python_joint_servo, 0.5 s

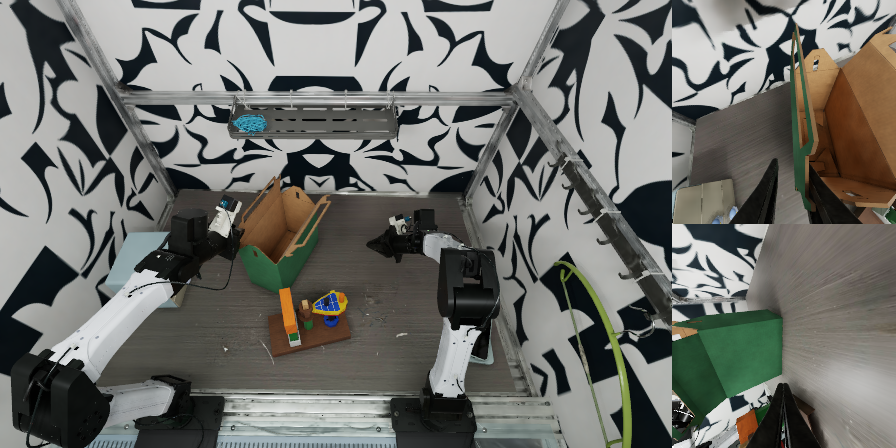R joints -1 116 73 -16 -56 36, 446 -174 103, 30 82 -49, -18 -45 -87, 0. L joints -16 73 59 -19 2 12, 386 195 249, 79 -26 -55, -39 -91 -14, 27. Camera -114 -63 914, 62 0 -78, 1 -100 1
right.servo_j([-0.024, 2.024, 1.276, -0.282, -0.970, 0.636])
right.gripper.move(0.000)
left.servo_j([-0.274, 1.278, 1.029, -0.324, 0.042, 0.202])
left.gripper.move(0.027)

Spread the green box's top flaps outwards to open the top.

left.servo_j([-0.286, 1.300, 1.033, -0.320, 0.052, 0.192])
left.gripper.move(0.009)
